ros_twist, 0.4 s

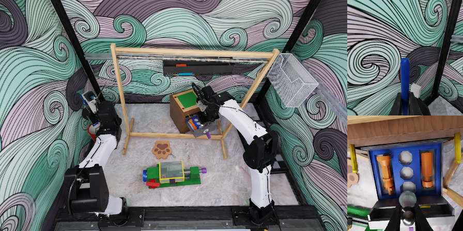R 422 -97 188, 29 11 -95, 34 -94 -1, 16. L 400 466 344, 56 83 1, 83 -56 0, 9. Camera -128 68 888, 65 0 -76, -1 -100 0

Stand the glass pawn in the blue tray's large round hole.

right_twist: {linear: {x: 0.001, y: -0.001, z: 0.000}, angular: {x: 0.01, y: 0.00, z: 0.00}}
right_gripper: {position: 0.012}
left_twist: {linear: {x: 0.000, y: 0.000, z: 0.000}, angular: {x: 0.00, y: 0.00, z: 0.00}}
left_gripper: {position: 0.000}
